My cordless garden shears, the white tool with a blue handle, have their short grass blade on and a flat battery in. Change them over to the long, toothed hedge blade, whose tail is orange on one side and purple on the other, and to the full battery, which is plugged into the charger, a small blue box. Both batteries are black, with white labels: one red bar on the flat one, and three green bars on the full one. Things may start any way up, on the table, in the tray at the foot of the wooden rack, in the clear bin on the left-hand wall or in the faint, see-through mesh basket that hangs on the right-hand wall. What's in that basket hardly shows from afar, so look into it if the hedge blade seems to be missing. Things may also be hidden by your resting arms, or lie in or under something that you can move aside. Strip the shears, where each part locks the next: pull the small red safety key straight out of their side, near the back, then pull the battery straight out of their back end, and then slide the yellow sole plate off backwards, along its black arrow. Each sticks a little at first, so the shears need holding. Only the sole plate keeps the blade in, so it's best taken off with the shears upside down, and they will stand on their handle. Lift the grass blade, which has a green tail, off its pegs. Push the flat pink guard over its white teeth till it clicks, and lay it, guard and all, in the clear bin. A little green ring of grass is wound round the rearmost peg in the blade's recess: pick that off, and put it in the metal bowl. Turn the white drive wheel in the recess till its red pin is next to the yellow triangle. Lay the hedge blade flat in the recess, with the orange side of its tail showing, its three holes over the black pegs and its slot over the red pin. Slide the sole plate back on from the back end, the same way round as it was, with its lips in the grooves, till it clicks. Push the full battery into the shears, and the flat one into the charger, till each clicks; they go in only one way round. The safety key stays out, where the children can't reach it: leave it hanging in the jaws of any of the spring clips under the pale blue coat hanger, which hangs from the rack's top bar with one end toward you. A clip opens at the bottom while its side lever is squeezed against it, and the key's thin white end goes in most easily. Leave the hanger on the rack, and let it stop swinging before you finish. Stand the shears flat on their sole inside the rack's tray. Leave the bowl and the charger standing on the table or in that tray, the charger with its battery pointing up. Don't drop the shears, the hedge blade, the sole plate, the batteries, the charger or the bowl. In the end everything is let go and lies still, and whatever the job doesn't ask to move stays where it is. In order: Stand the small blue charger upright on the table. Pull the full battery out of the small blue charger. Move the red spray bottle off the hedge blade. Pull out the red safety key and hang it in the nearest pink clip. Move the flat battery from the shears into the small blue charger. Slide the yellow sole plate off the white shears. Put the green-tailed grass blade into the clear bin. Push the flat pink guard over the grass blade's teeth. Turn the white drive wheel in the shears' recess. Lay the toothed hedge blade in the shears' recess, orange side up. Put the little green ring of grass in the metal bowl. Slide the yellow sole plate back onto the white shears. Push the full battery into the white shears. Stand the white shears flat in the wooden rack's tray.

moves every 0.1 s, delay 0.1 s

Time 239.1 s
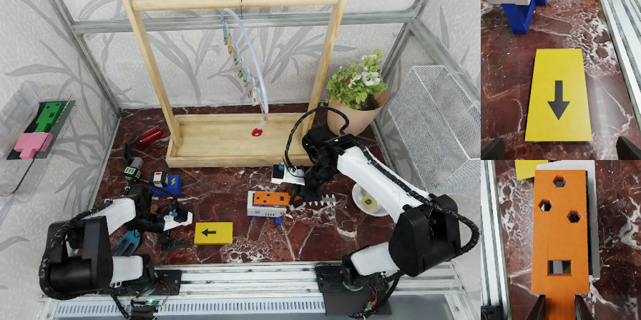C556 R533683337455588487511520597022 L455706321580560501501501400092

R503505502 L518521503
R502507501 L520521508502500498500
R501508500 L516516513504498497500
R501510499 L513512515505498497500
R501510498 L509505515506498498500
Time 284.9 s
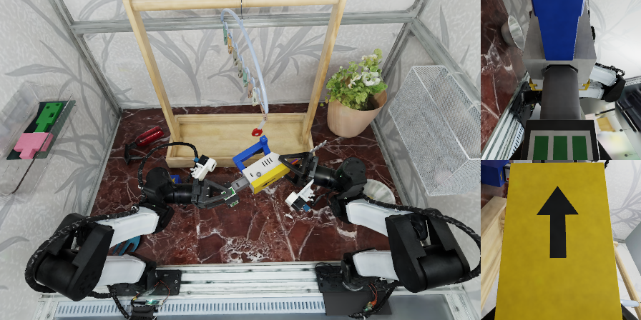C556 R522658354406494533499402478072 L488664332600500495499402478044

L501500502
L502499503
L502499503
L502499503
L501500502
L501500502
hold
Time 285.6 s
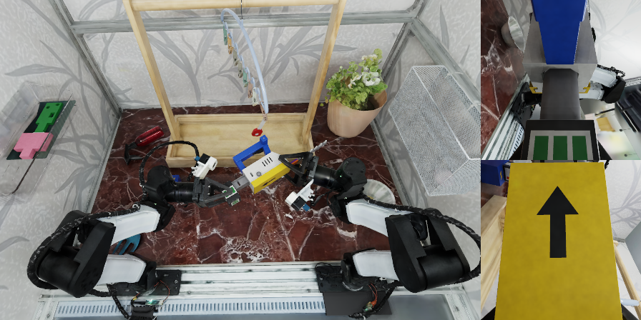C556 R522658354406494534499402478072 L488664333600500495499402478044

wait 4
L506499504
L512498507
L517497511
L516497512501498499490
L512497511501497499490
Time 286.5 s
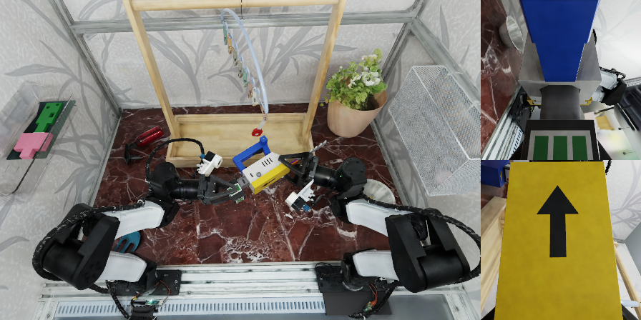C556 R522658354406494533499402478072 L492664335600500493498402479044

L509497510501497499490
L508497509501497499490
L508497509501497499490
L507497509501497499490
L506497508501497499490
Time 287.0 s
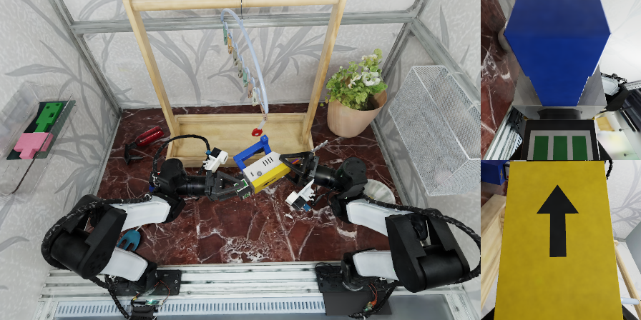C556 R523658355406494534499402478072 L496663338600499494498402478044

R498500498 L505497506
R498500497 L503497504
R497500497 L503497503
R497500497 L502497503
R498500497 L502498503
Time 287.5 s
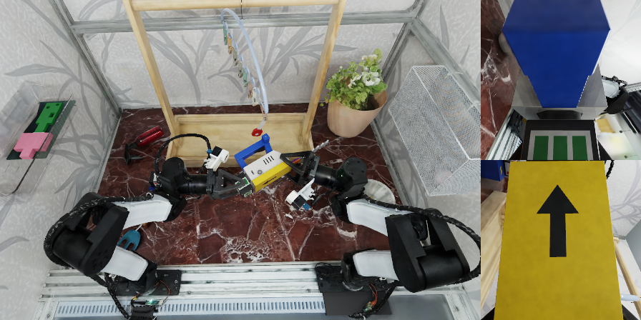C556 R523658355407493536499402478072 L497663339600499495498402478044

R498500497 L502498503
R499500498 L500499501500500500490
L497501498
L497501498
L498501498
L498501498
L498501498
L498501498
L498501498
L498501497
L499501497
L499501497
L499501497
L499501497
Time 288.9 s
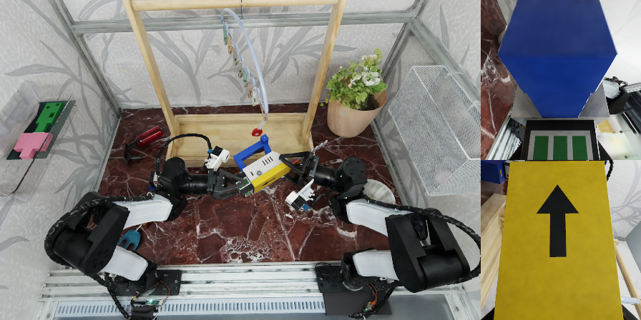C556 R523658355406494535499402479072 L498663339600499495498402478044

L499501498
hold
hold
hold
L500500499499501501527
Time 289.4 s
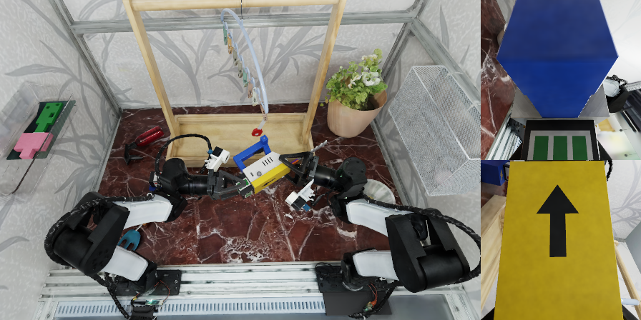C556 R522658355406494534499402479072 L497663338600499495498403478044

L500500500499500501527
L500500500499500501524
R502499504500503500490 L500503500
R503499506500504501490 L500505501
R503499506499504501490 L500504501
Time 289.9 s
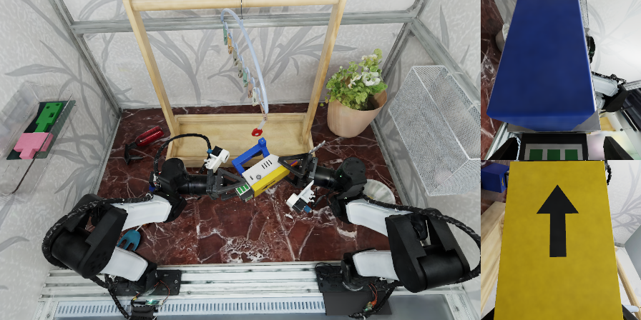C556 R522658353405494530499402478072 L497662338600499495497403477070

R503499506499504501490 L500503501
R503499505499504501490 L500502501
R503499504 L486501503
R502499502 L471500505
L463500505
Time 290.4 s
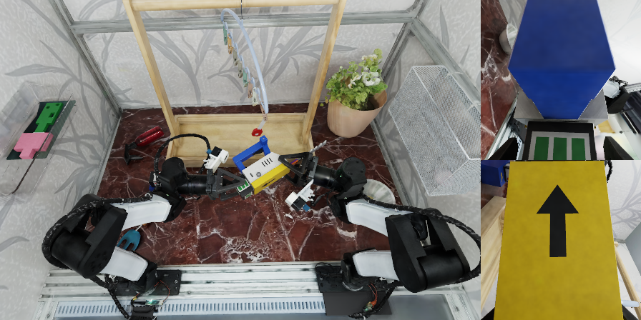C556 R522658354406494533499402478072 L495663340600500497499402478070

L475497511
L491494519499504500500
L501491528499503500500
L502493524
L502496521496501500500
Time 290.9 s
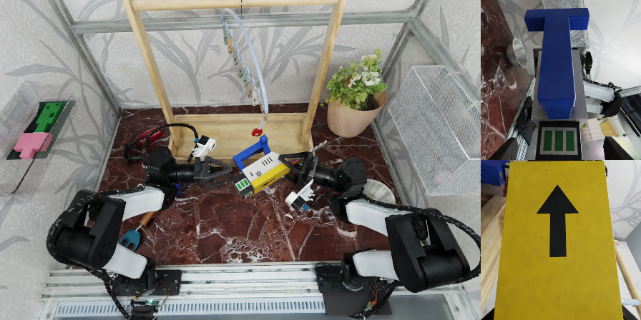C556 R522658355406494534499402479072 L488660349600499499499403476070

L503500518495501501500
L505500521495501501500
L504499519496500501500
L503500515496500501500
L502502512496500501500
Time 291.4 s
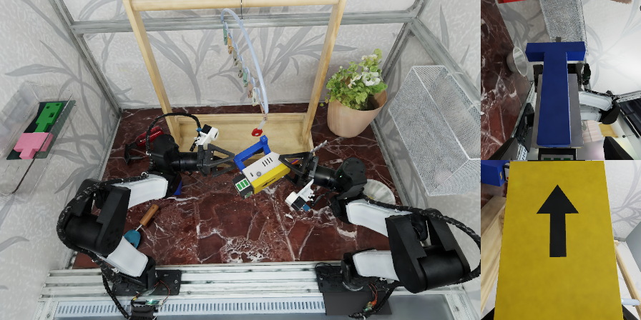C556 R522658354406494534499402479072 L490658356600499499499403477070

L502503512497500500500
L502503512497500500500
L501502512
L501499512
L501499510
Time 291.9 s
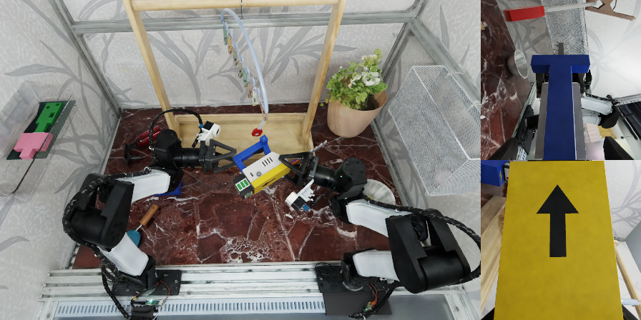C556 R522658354406493534499402479072 L491658360600499499499402478070

L500501507
L499503504497499501500
L499504503497499501500
L499503503497500501500
L499501502
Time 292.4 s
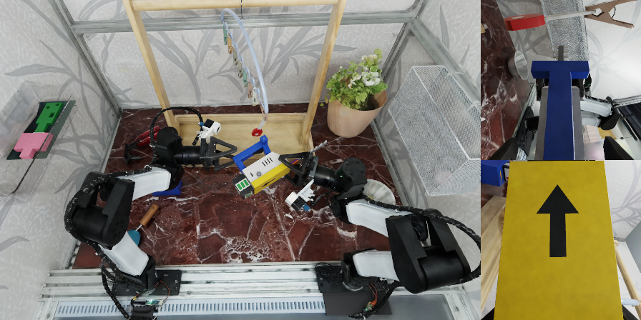C556 R522658354406493534499402479072 L491658361600500499500402479070

hold
hold
hold
hold
hold
L510501500500499499490
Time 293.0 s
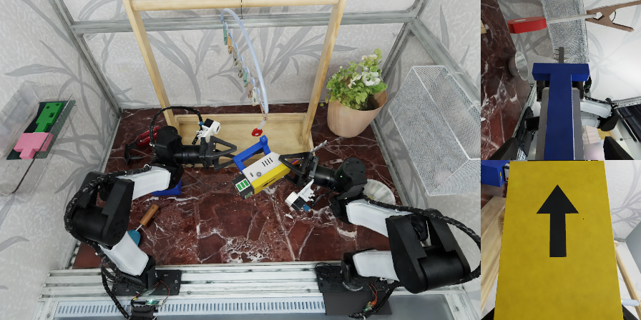C556 R522658354406494534499402479072 L491657362600500499500402480070

L519501499501499499490
L522500499502499498494
L523498499502498498500
L518496502503497498500
L515495503502497498500
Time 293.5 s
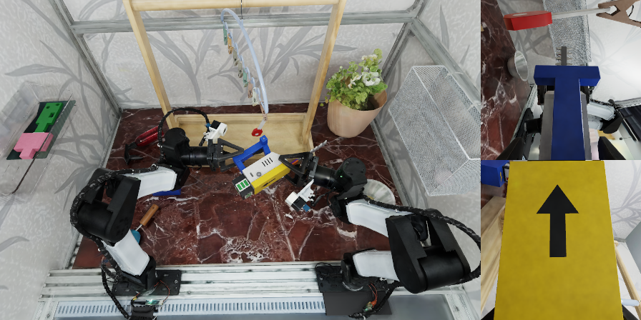C556 R522658354406494534499402479072 L497659362600500499500402480060

L514495502502497498500
L512496501502498498500
L511496501
L511496501
L512496500
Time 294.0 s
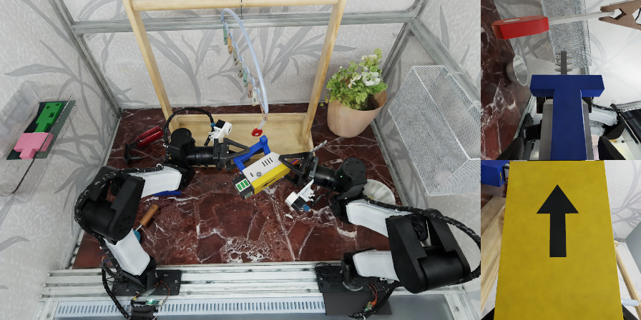C556 R522658354406494534499402479072 L501659363600499501499402479060

L510496499
L507497499
L504497500
L504497500
L504497499
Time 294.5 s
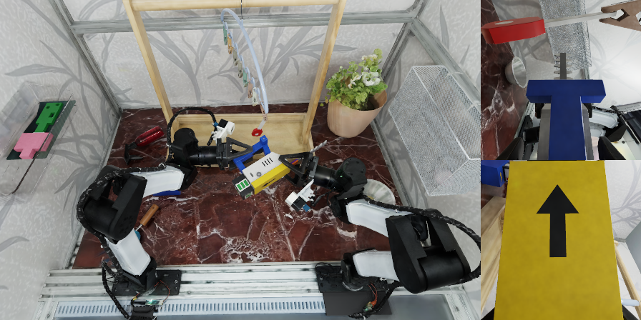C556 R522658354406494534499402479072 L502658363600499501499402478060

L503497499
L503498499
L502498500
L501499500
hold
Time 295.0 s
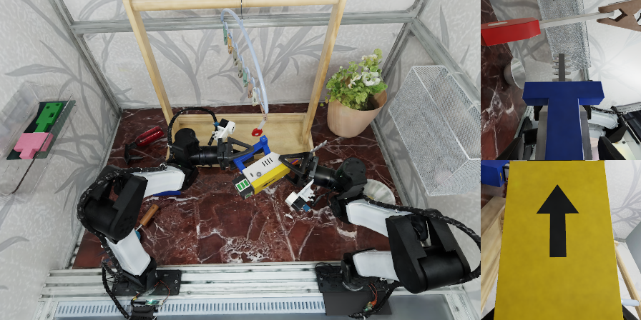C556 R522658354406494534499402479072 L503658363600498502499403478060

hold
hold
L500500499500500500460
L500500499500500500460
L500500500500500500460
